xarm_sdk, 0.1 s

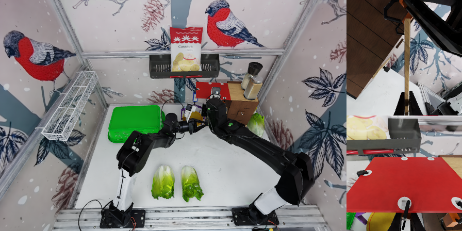R 448 -128 318, 96 -12 -24, -12 -99 0, 12. L 383 -100 222, 6 -99 8, -79 0 61, 5. Camera -130 67 884, 66 0 -75, -2 -100 -1
right.set_servo_cartesian([447.6, -127.5, 318.4, 179.2, -75.9, -6.1])
right.set_gripper_position(113)
left.set_servo_cartesian([383.0, -100.3, 222.4, 82.6, -52.0, 9.6])
left.set_gripper_position(44)

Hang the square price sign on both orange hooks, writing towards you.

right.set_servo_cartesian([448.6, -125.8, 319.5, 179.3, -75.8, -6.7])
right.set_gripper_position(0)
left.set_servo_cartesian([383.0, -100.2, 222.3, 82.6, -52.0, 9.6])
left.set_gripper_position(0)
